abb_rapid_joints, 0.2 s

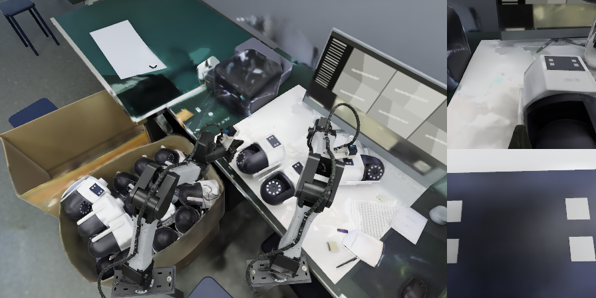R joints -25 120 92 -52 33 66, 352 -499 74, -11 -55 -83, -99 10 6, 47. L joints -31 126 75 35 30 7, 462 -146 130, 47 -86 -22, -88 -48 1, 0. Camera -126 -44 981, 55 -3 -83, -7 -100 -1
T_ROB_R: MoveAbsJ [-25.3,120.5,92.3,-52.3,32.8,66.4], vmax, fine, tool0;
T_ROB_R: g_MoveTo 47.4;
T_ROB_L: MoveAbsJ [-31.1,125.8,75.4,35.4,29.5,6.8], vmax, fine, tool0;
T_ROB_L: g_MoveTo 0.0;

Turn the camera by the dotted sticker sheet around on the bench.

T_ROB_R: MoveAbsJ [-25.6,120.9,92.8,-50.9,32.7,66.2], vmax, fine, tool0;
T_ROB_R: g_MoveTo 68.1;
